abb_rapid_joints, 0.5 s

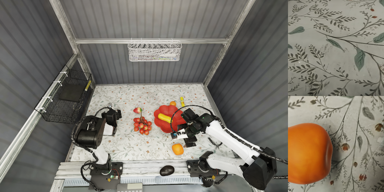R joints 30 65 50 -69 -13 -69, 139 -176 118, -3 26 -97, 98 19 2, 95. L joints -5 98 24 49 -22 -3, 394 329 57, 87 28 -41, 26 -96 -11, 96. Camera -126 70 876, 64 -1 -77, -2 -100 0
T_ROB_R: MoveAbsJ [30.4,64.7,50.1,-68.7,-13.1,-69.5], vmax, fine, tool0;
T_ROB_R: g_MoveTo 95.3;
T_ROB_L: MoveAbsJ [-5.4,98.4,23.8,49.1,-21.5,-3.3], vmax, fine, tool0;
T_ROB_L: g_MoveTo 95.8;

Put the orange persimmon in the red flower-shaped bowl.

T_ROB_R: MoveAbsJ [32.0,59.5,47.2,-72.6,-15.9,-73.3], vmax, fine, tool0;
T_ROB_R: g_MoveTo 96.4;
